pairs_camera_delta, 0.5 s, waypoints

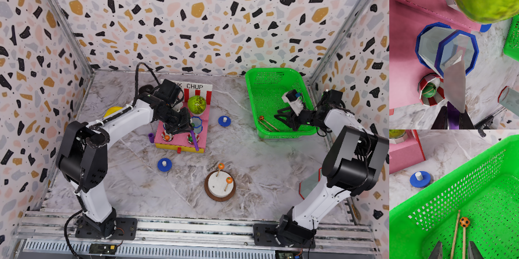R 340 -61 897, -66 -16 74, 63 -65 42, 26. L -17 -4 851, 56 34 75, 80 -44 -40, 12. Camera 843, 2 -53 -85

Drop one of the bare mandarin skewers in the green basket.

R: position x=-99 y=+19 z=-56 rotation rx=+7.6 ry=-13.8 rz=-5.6 grip=+1 | L: position x=+0 y=+0 z=+0 grip=-7
